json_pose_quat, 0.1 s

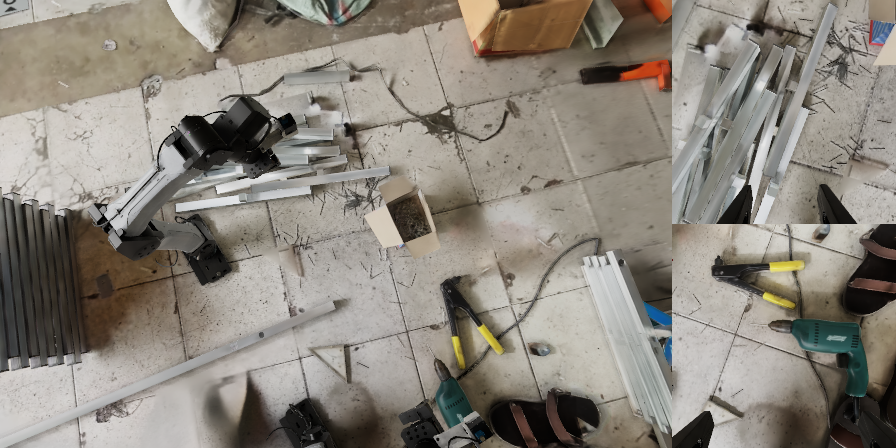R 276 -341 310, 49 1 -87, 0 -100 -1, 95. L 286 326 282, 42 0 -91, -5 -100 -2, 45. Camera 229 -34 1169, 11 16 -98, 84 -54 0
{"right": {"position": [0.276, -0.341, 0.310], "rotation": [0.007, -0.967, 0.003, -0.253], "gripper": 0.095}, "left": {"position": [0.286, 0.326, 0.282], "rotation": [0.004, -0.976, 0.028, -0.214], "gripper": 0.045}}

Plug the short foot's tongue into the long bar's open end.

{"left": {"position": [0.320, 0.317, 0.255], "rotation": [0.030, -0.979, 0.042, -0.200], "gripper": 0.044}}
